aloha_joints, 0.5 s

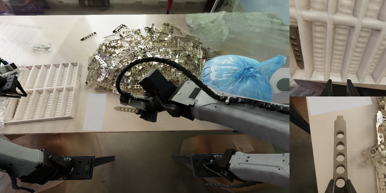R joints 50 92 59 -27 -17 -25, 208 15 102, 9 55 -83, 98 -18 -1, 18. L joints 37 112 93 -74 0 24, 286 527 104, -4 -3 -100, 22 -98 2, 23. Camera 54 -7 568, 42 -1 -91, -2 -100 0
[0.644, 1.962, 1.630, -1.292, -0.006, 0.427, 0.24, 0.878, 1.599, 1.025, -0.475, -0.289, -0.433, 0.19]

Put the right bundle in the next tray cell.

[0.468, 1.853, 1.578, -1.352, 0.006, 0.052, 0.23, 0.964, 1.802, 1.297, -0.465, -0.134, -0.185, 0.03]
